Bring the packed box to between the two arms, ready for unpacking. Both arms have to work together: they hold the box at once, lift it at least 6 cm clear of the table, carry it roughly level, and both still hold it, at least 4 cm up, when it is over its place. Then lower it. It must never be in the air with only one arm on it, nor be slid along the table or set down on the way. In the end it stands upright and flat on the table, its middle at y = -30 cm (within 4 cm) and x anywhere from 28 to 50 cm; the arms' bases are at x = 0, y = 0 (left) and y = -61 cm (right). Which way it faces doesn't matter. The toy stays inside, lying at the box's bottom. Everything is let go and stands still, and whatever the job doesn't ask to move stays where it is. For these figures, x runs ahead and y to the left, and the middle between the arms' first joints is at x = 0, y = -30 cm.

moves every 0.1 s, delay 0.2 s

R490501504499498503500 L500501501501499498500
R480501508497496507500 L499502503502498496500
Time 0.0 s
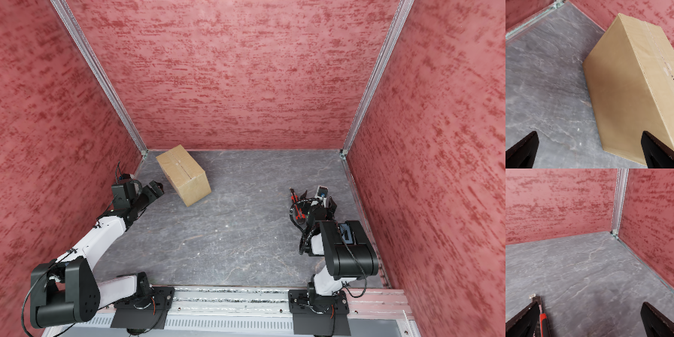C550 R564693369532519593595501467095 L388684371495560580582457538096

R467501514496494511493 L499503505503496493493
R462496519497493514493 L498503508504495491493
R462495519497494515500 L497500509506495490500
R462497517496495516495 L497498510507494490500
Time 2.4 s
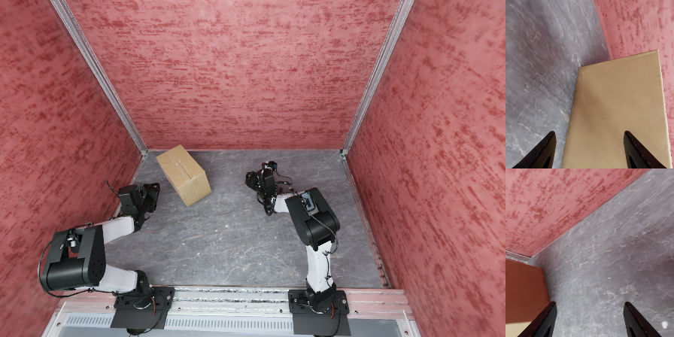C550 R492699400462544581573568497062 L386694380498548588534418546064

R452497514494490517495 L494494510509494490491
R451497514494490517495 L494494511509494490491
R452497514494490516500 L494494510509494491495
R452496514494490516500 L494494510509493491500
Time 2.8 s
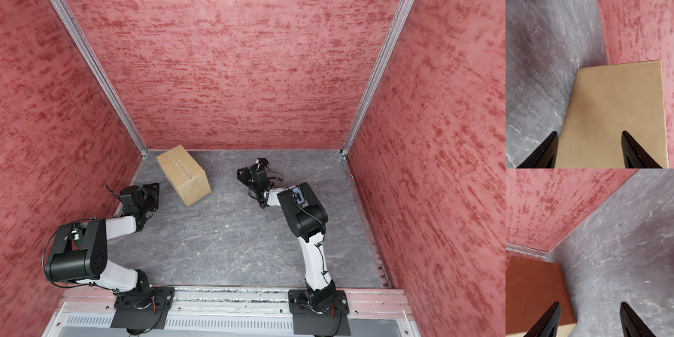C550 R479700406449542575562579498056 L386695382498545589523414545057

R453496513493490517500 L494493510509493490500
R454496513493490517500 L494494509509493490500
R453497512493490517500 L494494509509493490500
R452497512493489516500 L494494509509493491500
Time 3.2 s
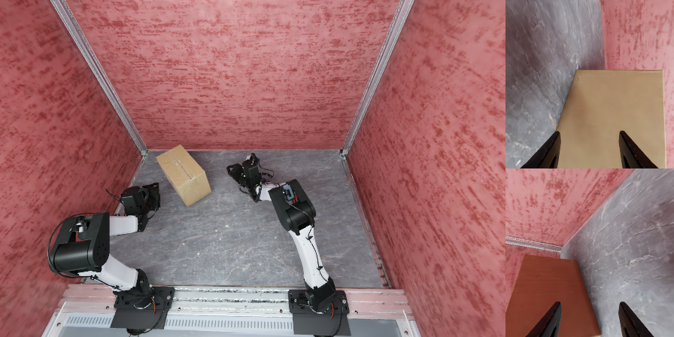C550 R465700411437537568549587499054 L386697384498542591512410542055

R453497511493489516500 L494494509509493491500
R453497511493489516500 L494494510509493491500
R454497510493489516500 L495494509509493491500
R457498510493490515500 L495493509508494491500
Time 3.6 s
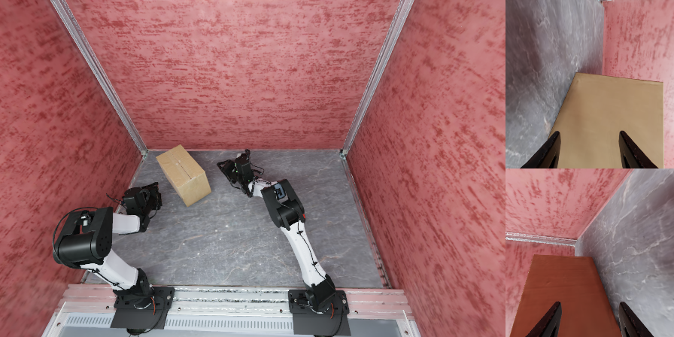C550 R452701417426529561535594497054 L385698386496539592500408539055

R469498504494492511500 L496491508508495494500
R474498502495493509500 L496491507507495495500
R477496502496494508500 L497491507507496496500
R476494505497494508500 L497492507507496496500
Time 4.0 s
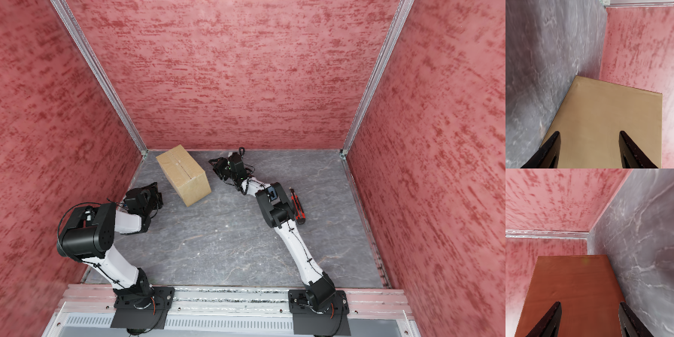C550 R440702421418522554522597494054 L383699388494537593490407536055

R479497502497494507500 L498492507506497496500
R482500496497494504500 L501492507506499497500
R486500491497494502500 L505490507505501498500
R488499489498494501500 L507490508505502499500
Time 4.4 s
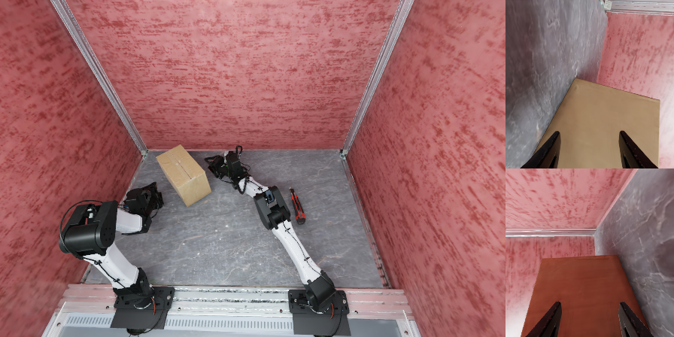C550 R435701424415516550515599493054 L383700388493536593485407534055

R488495489500494502500 L509490508505503499500
R488494490501495502500 L509490508505504500500
R488494490501495502500 L509490509505504500500
R490494492501496502500 L507490508505503500500
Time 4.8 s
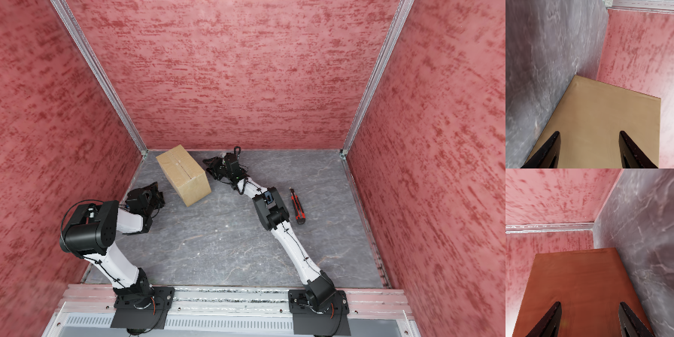C550 R432702422413517546515598491054 L384700388494535593484407534055

R493494494501497502500 L505489508505503500500
R495494496501497501500 L504488508505502500500
R496494498502498501500 L503488508505502500500
R496494498 L502488508505501500500
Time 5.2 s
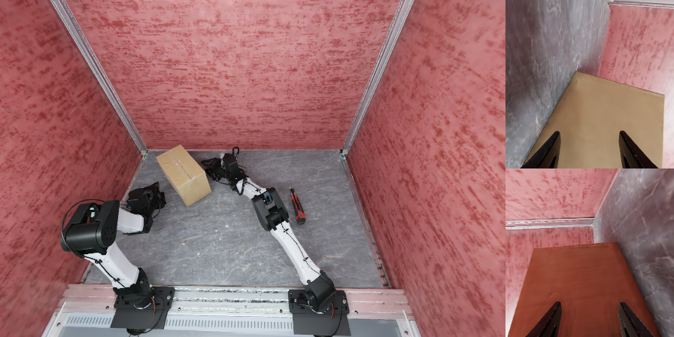C550 R431702420412517544514598490054 L385700389496536593484408534055

R496494498 L502488508505502500500
R496494498 L502489508505501500500
R497495498 L502491506504501500500
R497498499 L501494504
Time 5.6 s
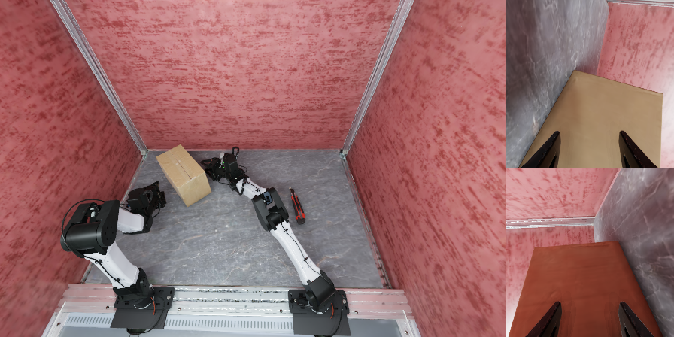C550 R430701420412517544514599491054 L386699389496534594484407533055

L500497501
hold
hold
hold
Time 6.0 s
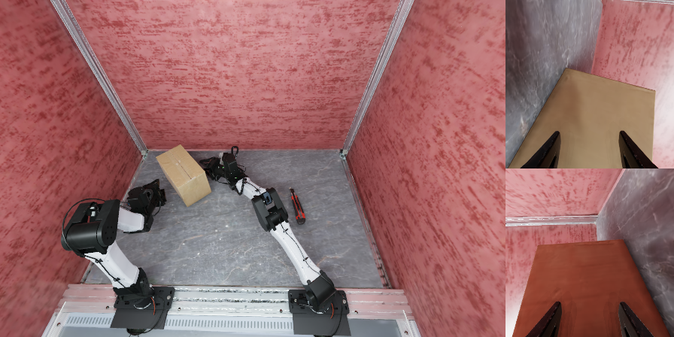C550 R429700420411515543513599492054 L386697391497531595484406530055

hold
R499494499500502500500 L504501504499498501500
R498486497501504500500 L508501508499496501500
R494483494501504500500 L514501511498497501500
R492479492501504500500 L515505510497496501500
R489468491503503502500 L511508508496496501500
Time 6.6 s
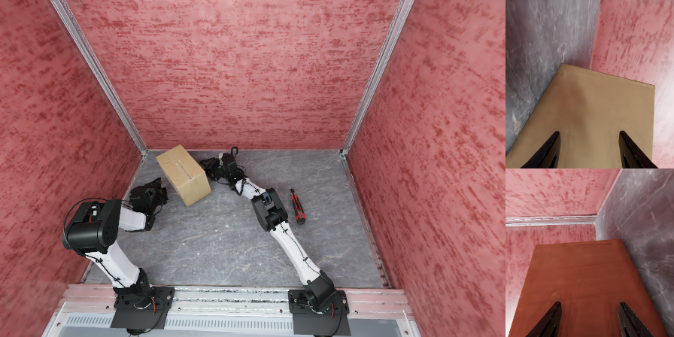C550 R429702419411517543514599491054 L389696393498530595485406529055

R488464492504502503500 L509510506495496501500
R486462488504499504500 L508510503496499500500
R482462482504496504500 L512509502497503499500
R475462473504492504500 L518508502498506499500
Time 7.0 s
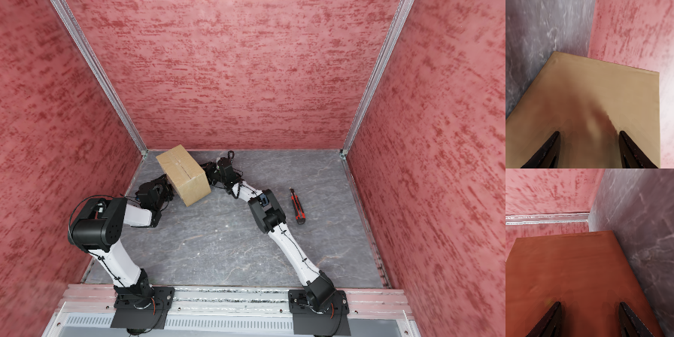C550 R426705416412519544516598489054 L394695396496529596485405528055

R468462464503488505500 L524506502499509499500
R468461463503487505500 L525502502500510499500
R468461462504486505500 L526498502500512499500
R468447463505487506500 L525483502502511499500
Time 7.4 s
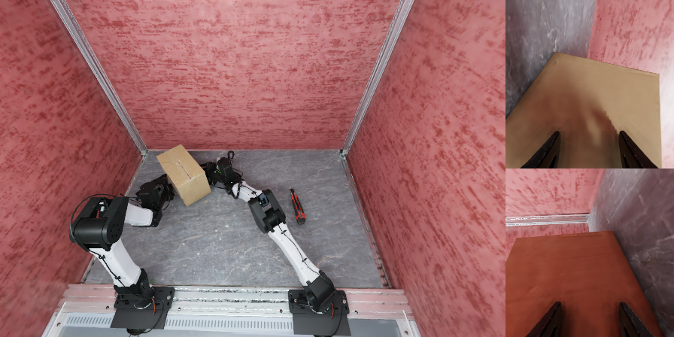C550 R425705416413519545516598489054 L394695397495529596484405527055

R468447463505487506500 L525483502502511499500
R468447463505487506500 L525485502502511499500
R469433465507488507500 L523472503504510500500
R470433465507488507500 L523473503504510500500
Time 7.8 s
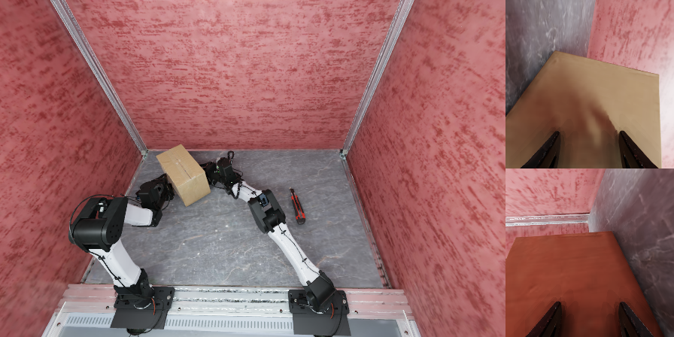C550 R425705416413520545516598489054 L394695397495529596483405527055

R471435467507488507500 L524475503504510500500
R471442467507488507500 L525481504504511500500
R471433467507488507500 L525472502502511500500
R472435467507488507500 L526474501502512499500
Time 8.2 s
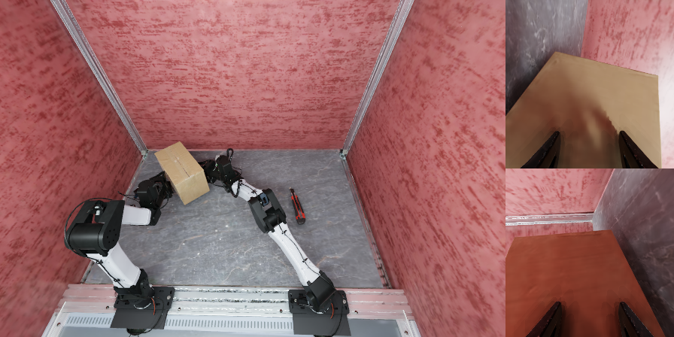C550 R425701416413519545516598489054 L394690397493527596483405525055

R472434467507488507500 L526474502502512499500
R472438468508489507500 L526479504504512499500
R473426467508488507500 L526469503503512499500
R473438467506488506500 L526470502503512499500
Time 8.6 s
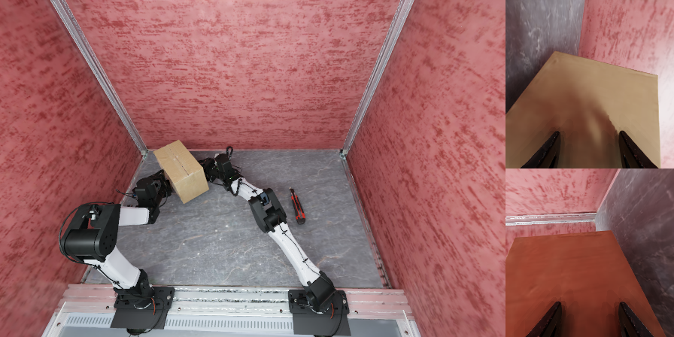C550 R425696416413518545515598489054 L394687396493527596483405526055

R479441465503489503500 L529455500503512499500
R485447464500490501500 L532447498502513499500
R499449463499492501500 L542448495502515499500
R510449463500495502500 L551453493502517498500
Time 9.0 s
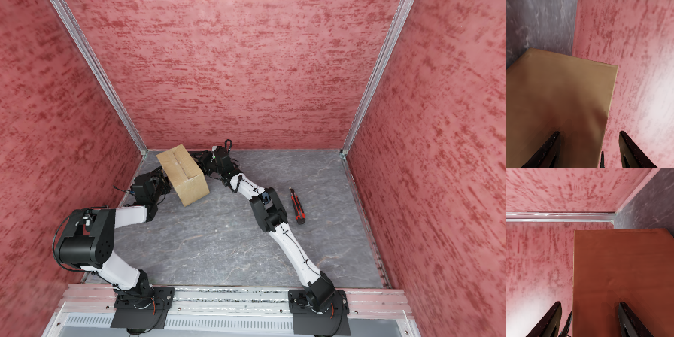C550 R424683416412513545512599495054 L394680396493527596484405526055

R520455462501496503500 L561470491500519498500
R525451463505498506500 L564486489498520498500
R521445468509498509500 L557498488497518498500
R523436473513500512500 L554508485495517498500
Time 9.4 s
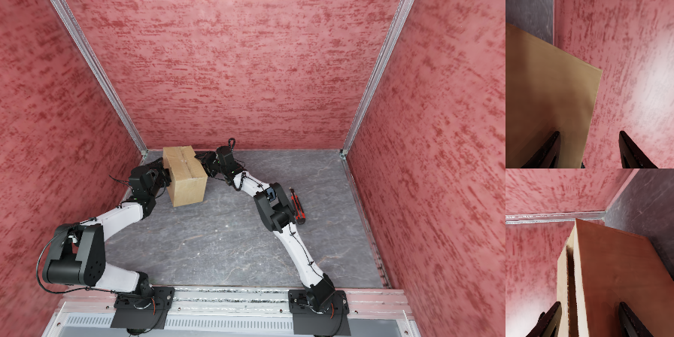C550 R431683409414524545519597485054 L402666395500522597486404522055

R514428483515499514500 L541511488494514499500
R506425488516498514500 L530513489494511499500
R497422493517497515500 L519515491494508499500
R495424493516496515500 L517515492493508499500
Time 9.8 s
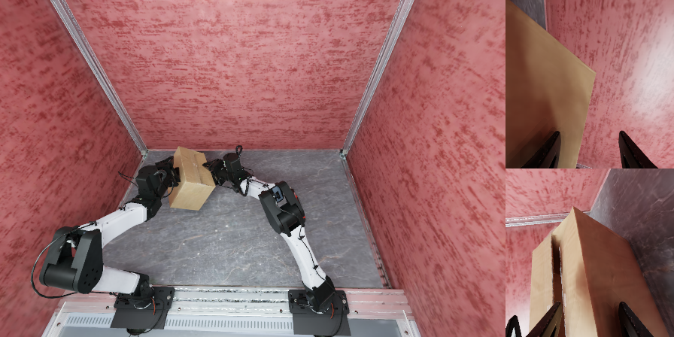C550 R439687402416529547522595480054 L413663394510521597488403522055

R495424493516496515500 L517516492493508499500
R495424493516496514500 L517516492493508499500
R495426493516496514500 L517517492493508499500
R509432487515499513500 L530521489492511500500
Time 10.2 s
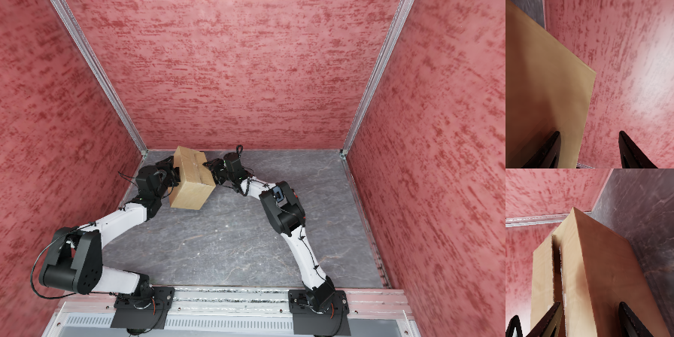C550 R440686402416528547522596481054 L413662393510520598488403521055

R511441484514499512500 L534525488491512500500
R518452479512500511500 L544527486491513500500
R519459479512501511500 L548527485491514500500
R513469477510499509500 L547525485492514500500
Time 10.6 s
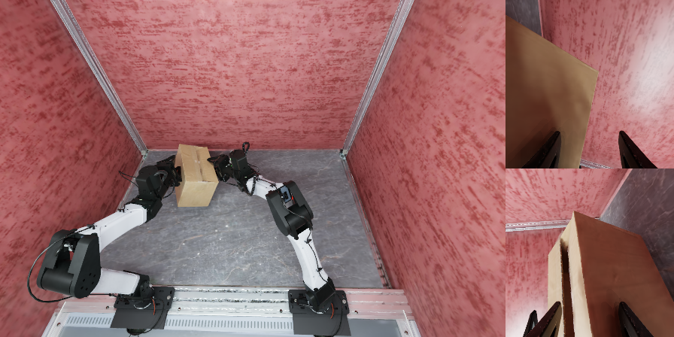C550 R447677402418524552518597484054 L417660392513519597488403520054

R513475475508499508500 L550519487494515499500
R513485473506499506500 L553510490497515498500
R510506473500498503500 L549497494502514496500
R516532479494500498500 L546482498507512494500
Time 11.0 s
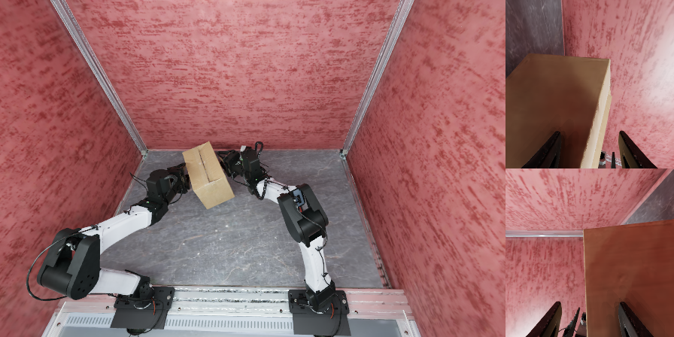C550 R459663399421510561509599497054 L427670387519531593494406533054

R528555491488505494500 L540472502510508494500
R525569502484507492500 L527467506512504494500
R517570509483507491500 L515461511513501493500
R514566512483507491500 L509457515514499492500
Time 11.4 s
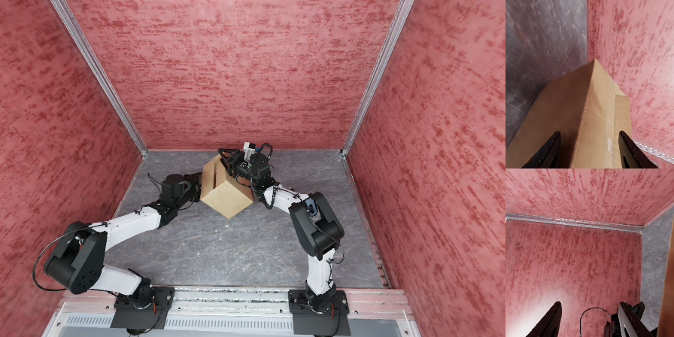C550 R464650388419495558501600509054 L442678382533540585501409542054

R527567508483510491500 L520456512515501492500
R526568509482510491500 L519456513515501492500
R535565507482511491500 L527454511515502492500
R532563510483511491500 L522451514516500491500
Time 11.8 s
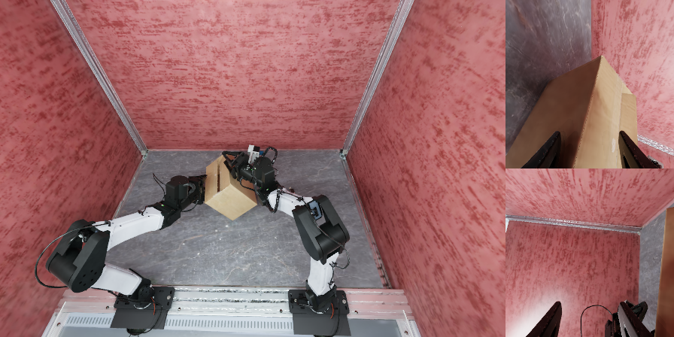C550 R468651386420495560500600509054 L446680380536542583503410544054

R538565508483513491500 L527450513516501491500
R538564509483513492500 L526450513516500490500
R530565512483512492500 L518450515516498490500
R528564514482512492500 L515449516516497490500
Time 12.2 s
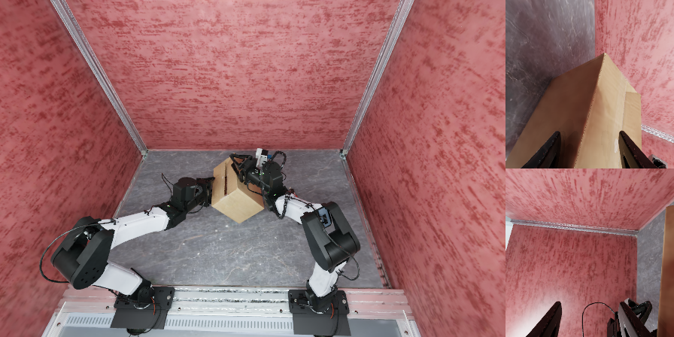C550 R475651382422494563500600509054 L455681378542542580507410544054

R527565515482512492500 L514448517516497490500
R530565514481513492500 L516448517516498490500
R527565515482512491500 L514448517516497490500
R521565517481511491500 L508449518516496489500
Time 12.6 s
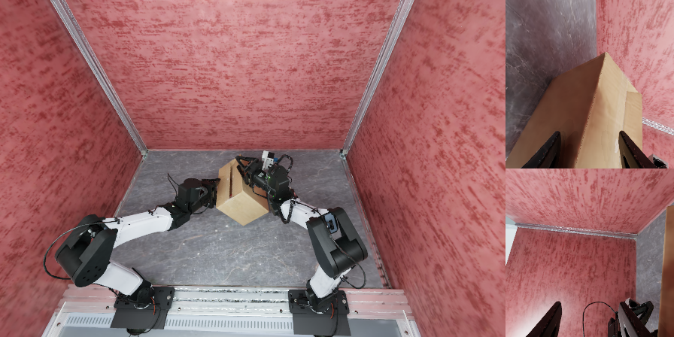C550 R480651380424494565500600510054 L460681376545543579508411544055

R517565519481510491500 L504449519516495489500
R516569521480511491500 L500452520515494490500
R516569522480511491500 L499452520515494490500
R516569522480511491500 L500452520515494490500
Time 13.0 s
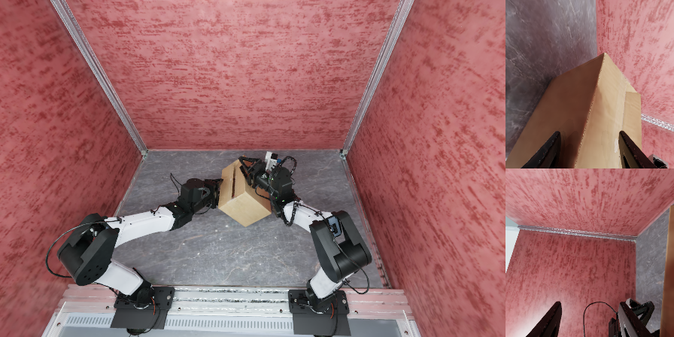C550 R483650379425493566500599510054 L462681375546542578509410544055

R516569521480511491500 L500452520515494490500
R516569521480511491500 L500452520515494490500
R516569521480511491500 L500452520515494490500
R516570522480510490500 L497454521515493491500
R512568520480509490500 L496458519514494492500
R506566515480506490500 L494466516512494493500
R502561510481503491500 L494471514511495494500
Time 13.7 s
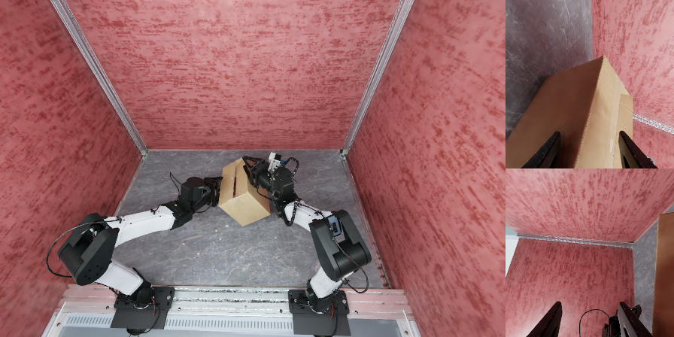C550 R487653382430495572500600507053 L462679377545540580507410542055

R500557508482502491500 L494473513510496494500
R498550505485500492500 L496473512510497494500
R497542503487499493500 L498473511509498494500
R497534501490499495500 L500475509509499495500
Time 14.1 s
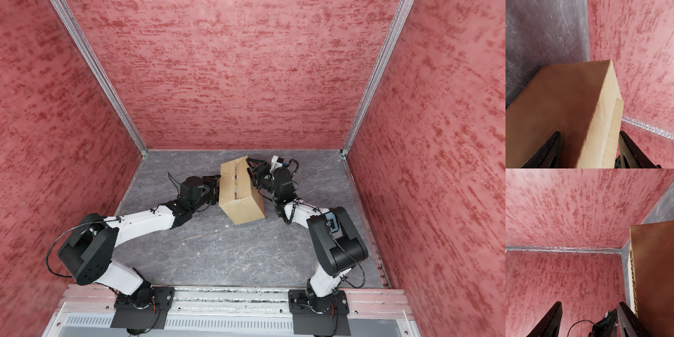C550 R489661385434504575504600499053 L460678379541539582505409541055

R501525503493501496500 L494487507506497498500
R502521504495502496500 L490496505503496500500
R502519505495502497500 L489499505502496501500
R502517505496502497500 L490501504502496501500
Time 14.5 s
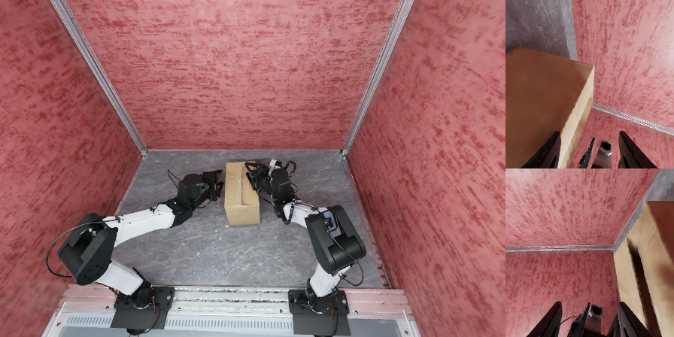C550 R487666384433510573506600493053 L463671380546531583500406535055

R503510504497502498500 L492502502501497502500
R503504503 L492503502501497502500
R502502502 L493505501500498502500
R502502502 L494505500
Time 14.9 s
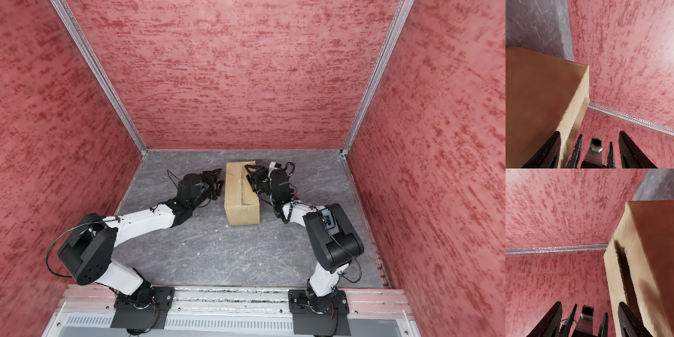C550 R487670385433513573508599489053 L463670381545529584498406533055

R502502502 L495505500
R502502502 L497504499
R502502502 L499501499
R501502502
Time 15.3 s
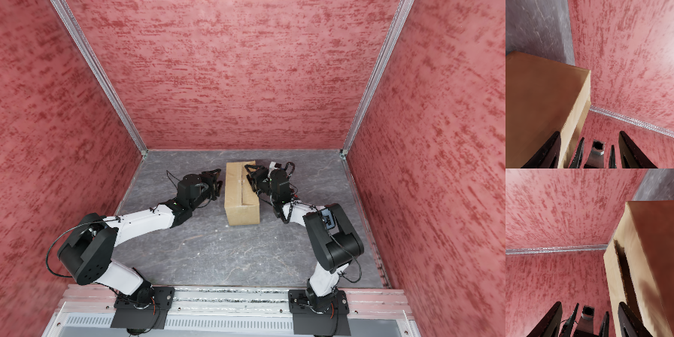C550 R487670385433513573508599489053 L461671381543530585499406533055

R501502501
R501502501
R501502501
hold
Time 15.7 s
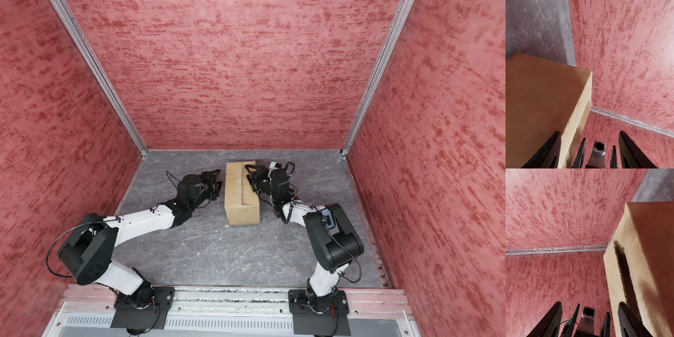C550 R487670385433514573508599489053 L461671381543530585500406533055

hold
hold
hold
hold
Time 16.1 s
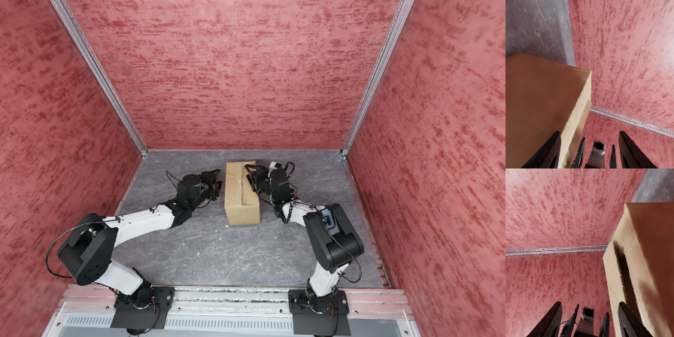C550 R487670385434514573508599489053 L461671381543530585499406533055

hold
R506493500 L496505500
R512485499498501499500 L491508499499501501500
R526484498496502499500 L487513499
R540484497495502500500 L487514499501503500500
R543481496497501502500 L490514498501504500500
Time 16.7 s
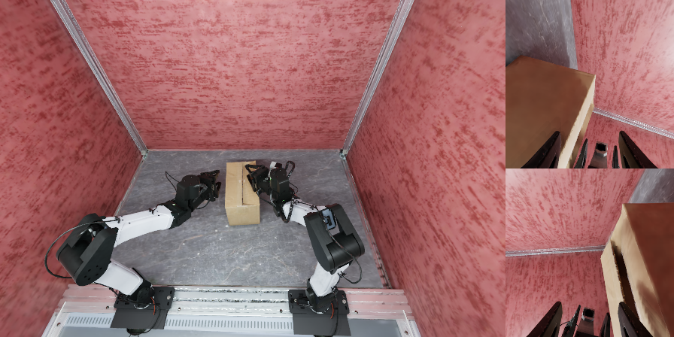C550 R489671385435517574510598486053 L459673381542531585500406534055

R537488491499499503500 L494514498502505499500
R530497487500497503500 L498513499502505499500
R528506485500496503500 L500516500502505499500
R518499488502496503500 L502514501502505500500
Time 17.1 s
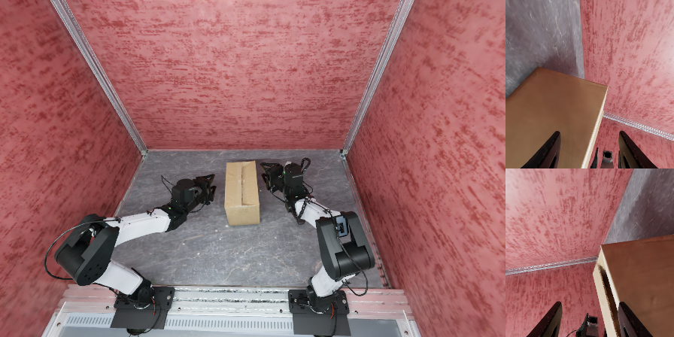C550 R505672387441525577510597476053 L453679380542532585501406535055

R509501489504496504500 L504520501501505500500
R501507489504496504500 L506523501500505500500
R501515490504497504500 L506526501500504500500
R496521493503498503500 L506528501500504501500
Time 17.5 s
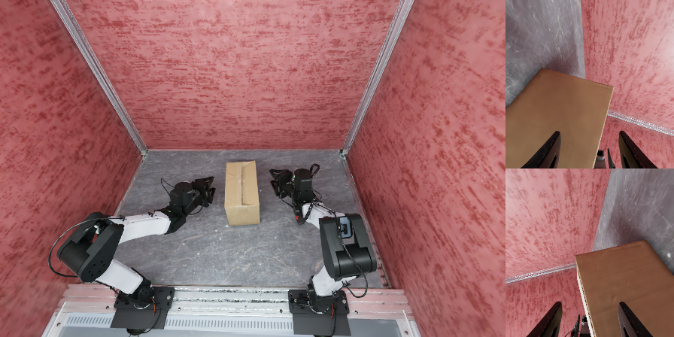C550 R513680384443531576510594469053 L453682380545531584502406534055

R493520496504499504500 L505527501501504500500
R491513497505500504500 L505524501501504500500
R492499500508500504500 L505517501501503500500
R490492501508500505500 L504513501501503500500
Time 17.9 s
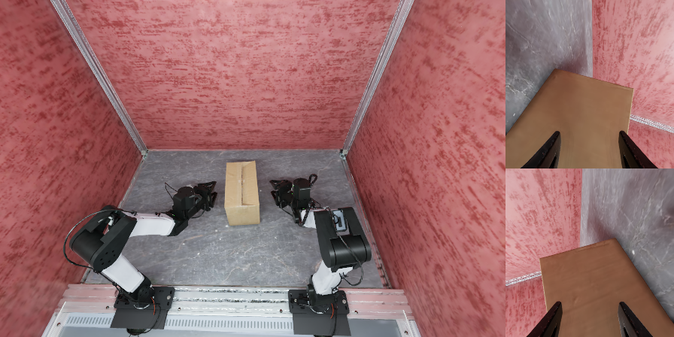C550 R513695381444538574511592462053 L453691379547532582504406535055

R490490503508500505500 L503512501501503500500
R490494501507500506500 L502516500500503500500
R490496500505500506500 L501517500
R492491500506500506500 L501514500
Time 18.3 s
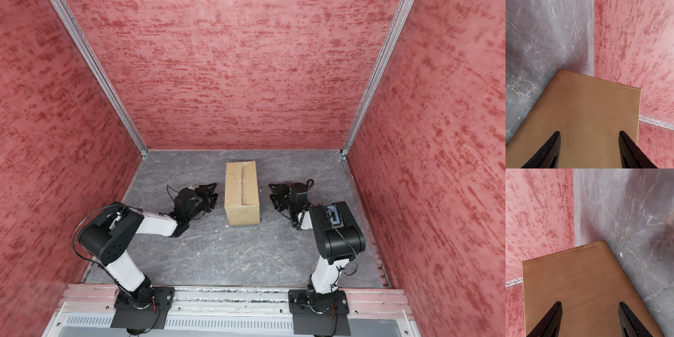C550 R512700380445539574512591461053 L454693380548531582504406533055

R490483500507498506500 L505510499500504500500
R488479499507497507500 L508508498500505499500
R486479498507496507500 L510509497499505499500
R485480496506495507500 L511509496498506499500
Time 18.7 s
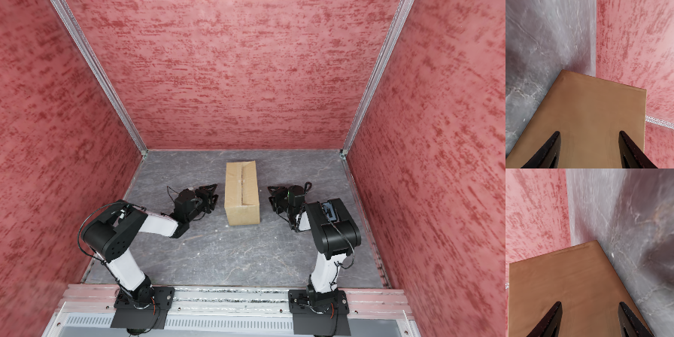C550 R511703380446539574512591460053 L454695380549530582504406533055

R485480496506494507500 L513509496498506500500
R487481496506494507500 L512509496498506500500
R488481497506495507500 L510509497498504500500
R489481498506496507500 L508509498498503500500
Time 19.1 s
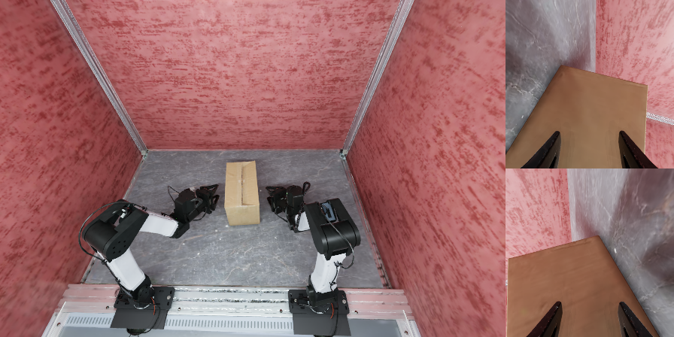C550 R509703379444539573512591461053 L455695379552530580504405532055

R490482498505496507500 L507509499498503500500
R491482498505496507500 L507509499498503500500
R491482498505496507500 L507509499498503500500
R492484498505497505500 L506507499
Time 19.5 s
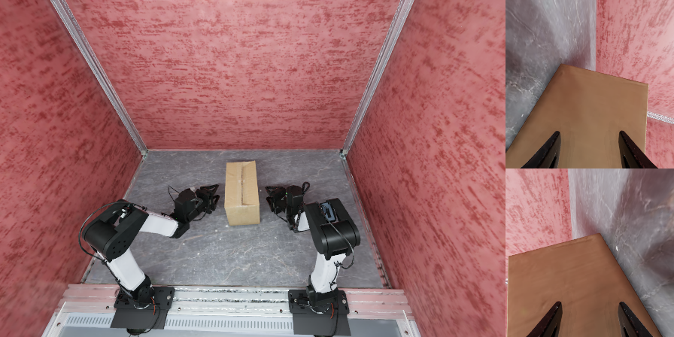C550 R508702379443538573511592461053 L455695379552530580505406533055

R494486499505498504500 L505501500
R497489500504499502500 L504497501
R499491501503499501500 L503496502
R500494501 L502496502
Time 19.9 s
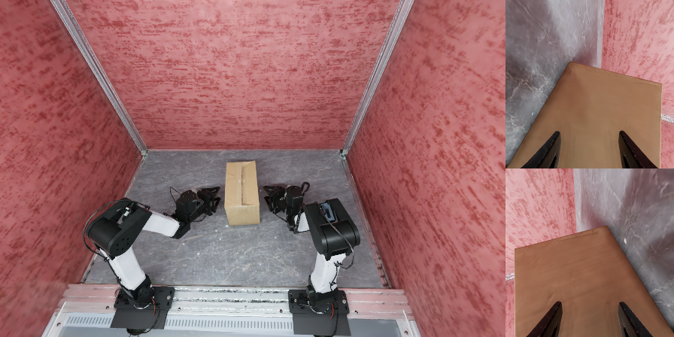C550 R506700379439533572508593464053 L456698378554532578506406535055

R501496501 L501497502
R501496501 L501498501
R501496501
R502497502
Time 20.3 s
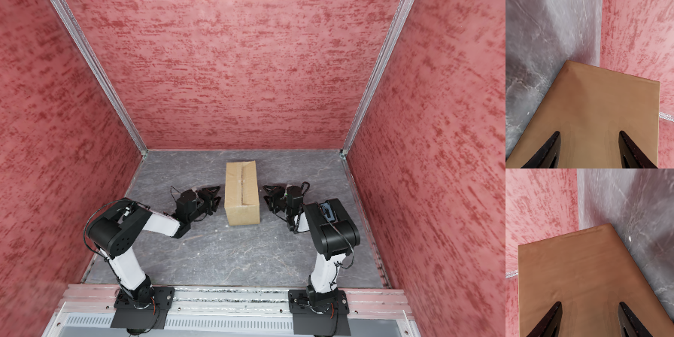C550 R506699378438532572508593465053 L457697378554531578506406534055

R502498501
R501499501
hold
R493497503501503499500 L508500501500498500500
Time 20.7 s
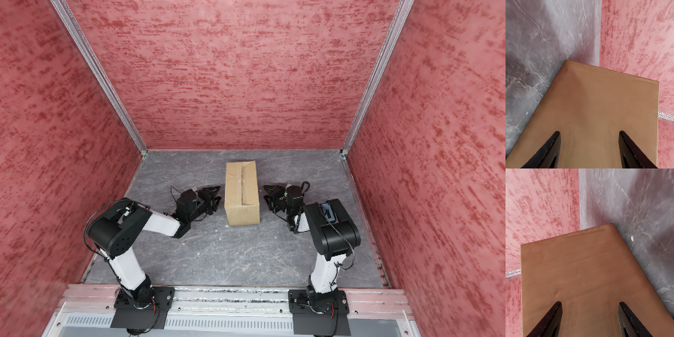C550 R506698379438532572508594466053 L457697378554531578506406534055

R487495506502505499500 L518499502499496501500
R482493507502505500500 L521499502499497501500
R482489509503504501500 L516502502498496501500
R486490508503502502500 L508508499497498501500
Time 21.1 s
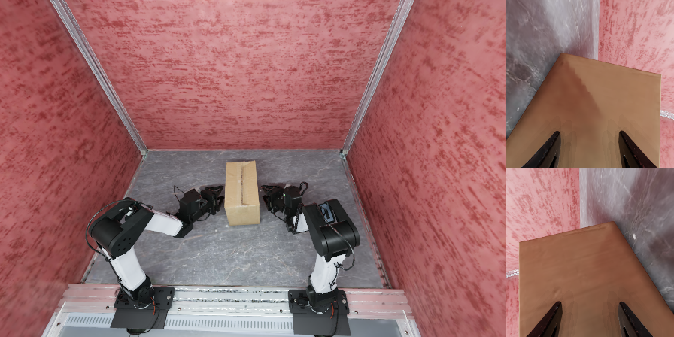C550 R503698378439532573509594466053 L462695378555530578505405532055

R485492503502498502500 L510508496497502500500
R481494498502494503500 L515506491498506499500
R475494494502490504500 L520505488499509499500
R473493491502488504500 L523500486500511498500
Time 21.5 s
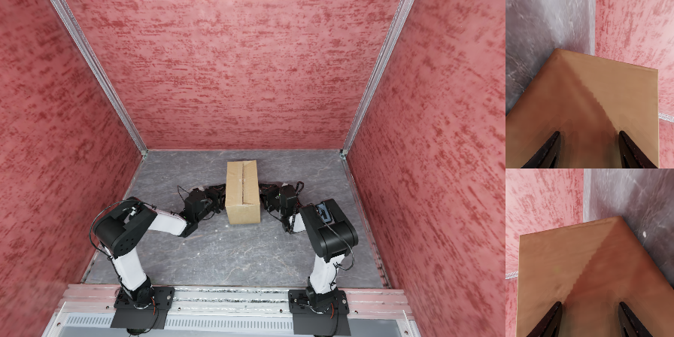C550 R501697380442531575508594467053 L464695380553529580503405532055

R470492487502486504500 L526496484501514498500
R470478489504487505500 L525481484502513497500
R471464491505488505500 L524465486504512496500
R472447490505488505500 L524449485504512496500
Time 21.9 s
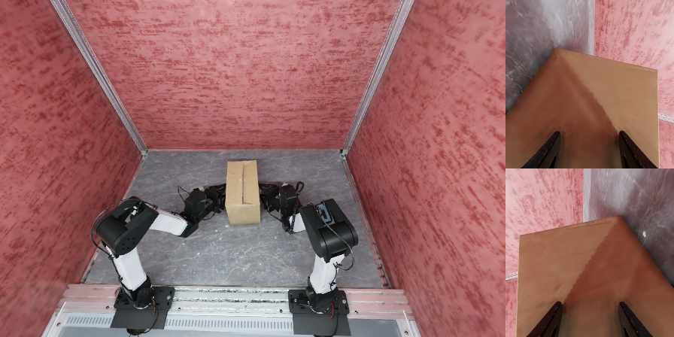C550 R501697380442531575507594467053 L465695380553528580502405532055

R473433490506488505500 L523434485504512496500
R472430489505488504500 L521428484504512497500
R470435487502487503500 L519435482501513499500
R466452485499487502500 L513454481499514501500
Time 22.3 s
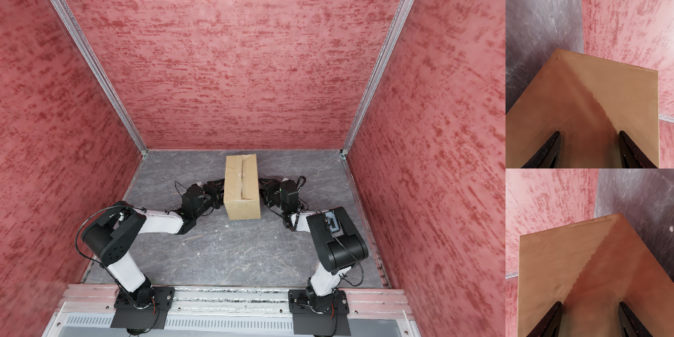C550 R501684380441527576506595471053 L465682380553524581499404529055

R461463484498487502500 L508466482497515501500
R455482486496487501500 L503484481496515502500
R454494489495488501500 L502494480496516503500
R458499491497489501500 L506500479497516502500
